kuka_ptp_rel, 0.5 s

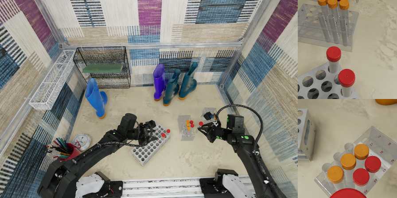R joints -8 50 38 -36 -40 -35, 252 -228 174, 57 56 -59, 69 -73 -2, 14. L joints -36 70 41 -9 36 25, 224 29 174, 18 -85 -50, -98 -21 0, 42. Camera -107 58 887, 63 -1 -78, -3 -100 -1

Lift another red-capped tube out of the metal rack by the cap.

R: PTP_REL {A1 -0.22, A2 -0.19, A3 -2.02, A4 1.58, A5 -0.26, A6 0.04}
R: GRIP(10.4)
L: PTP_REL {A1 0.18, A2 0.43, A3 0.02, A4 -0.15, A5 0.37, A6 0.22}
L: GRIP(42.4)
